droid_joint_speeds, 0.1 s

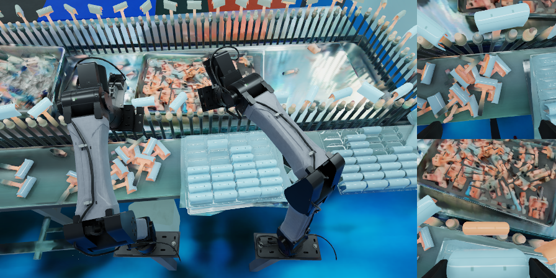R joints 37 100 111 -60 15 13, 388 11 312, 65 18 -74, 30 -95 3, 77. L joints 13 77 98 -83 8 11, 279 273 315, 47 -2 -89, 0 -100 2, 92. Camera -142 28 907, 53 1 -85, 2 -100 0

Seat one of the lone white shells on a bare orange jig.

[-0.02, 0.04, 0.06, -0.01, -0.02, -0.02, 0.28, 0.00, 0.00, 0.00, 0.00, 0.00, 0.00, 0.00]
